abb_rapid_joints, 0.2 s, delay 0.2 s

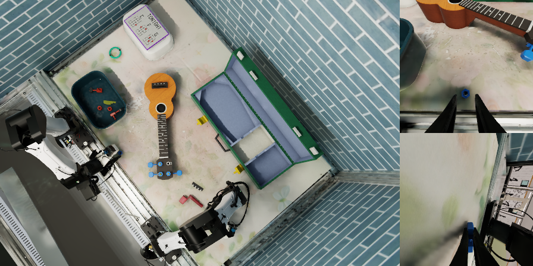R joints -6 125 67 -83 18 77, 161 -374 17, -78 -21 -59, -57 -15 80, 9. L joints -101 93 43 -52 -44 -107, 77 90 48, 72 0 -69, 0 -100 0, 31. Camera 307 -181 1269, 8 10 -99, 77 -64 0
T_ROB_R: MoveAbsJ [-6.5,124.7,67.1,-83.2,17.9,76.9], vmax, fine, tool0;
T_ROB_R: g_MoveTo 9.2;
T_ROB_L: MoveAbsJ [-101.4,92.9,42.7,-51.5,-44.5,-106.6], vmax, fine, tool0;
T_ROB_L: g_MoveTo 31.4;

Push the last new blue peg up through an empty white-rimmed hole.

T_ROB_R: MoveAbsJ [-6.2,126.3,67.4,-85.0,19.5,78.7], vmax, fine, tool0;
T_ROB_R: g_MoveTo 0.0;
T_ROB_L: g_MoveTo 31.3;
